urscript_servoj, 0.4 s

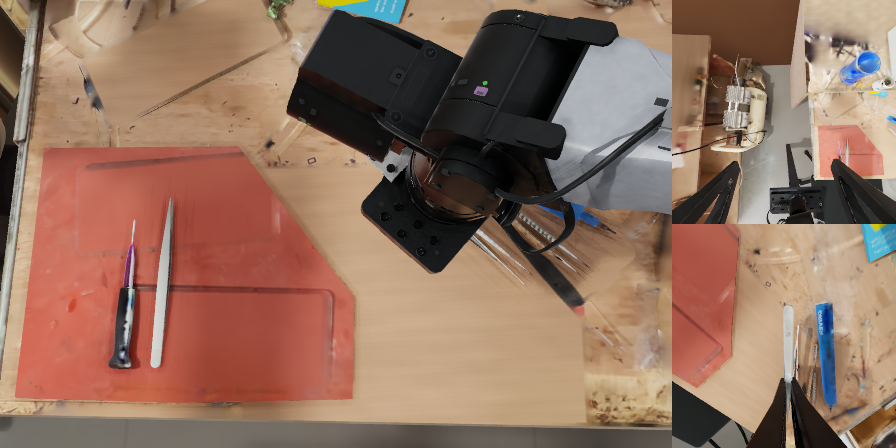R joints 63 120 97 -57 6 13, 217 -15 68, 17 10 -98, 75 -66 7, 7. L joints 12 76 97 -83 6 11, 273 442 306, 48 0 -88, -1 -100 0, 95. Camera 0 8 702, 30 7 -95, 2 -100 -7
servoj([1.1003, 2.0946, 1.6941, -1.0015, 0.1124, 0.2307]) # right
rq_move(235) # right
servoj([0.2155, 1.3235, 1.6882, -1.4502, 0.1081, 0.1999]) # left
rq_move(0) # left

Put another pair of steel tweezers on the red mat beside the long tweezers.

servoj([1.1611, 2.2719, 1.9349, -0.9966, 0.0036, -0.6448]) # right
rq_move(248) # right
